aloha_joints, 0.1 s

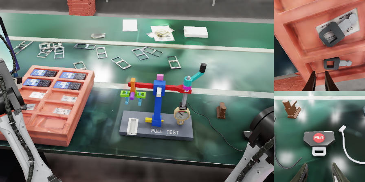R joints -59 107 38 18 -50 -43, 294 -436 31, 86 5 -51, 5 -100 -1, 43. L joints 44 129 118 -78 0 61, 316 510 105, 2 1 -100, -29 -96 -1, 18. Camera -262 -45 730, 76 8 -64, 10 -99 0
[0.773, 2.252, 2.056, -1.359, 0.006, 1.068, 0.20, -1.024, 1.862, 0.658, 0.309, -0.864, -0.750, 0.46]

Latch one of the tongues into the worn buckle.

[0.769, 2.222, 1.955, -1.296, 0.020, 1.056, 0.19, -0.970, 1.921, 0.672, 0.408, -0.830, -0.694, 0.45]
